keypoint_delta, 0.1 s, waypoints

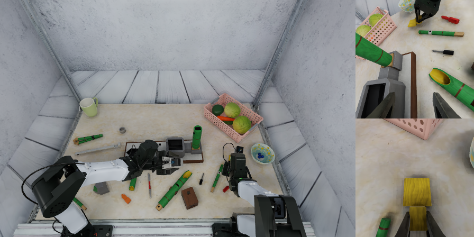R 271 847 419, 19 69 70, 96 1 -26, 19. L -8 773 395, 79 53 29, 3 45 -89, 53. Camera 881, 0 76 65, 100 0 0

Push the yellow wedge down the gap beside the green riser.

R495448521509504491471508499 L501500499500497505499501497
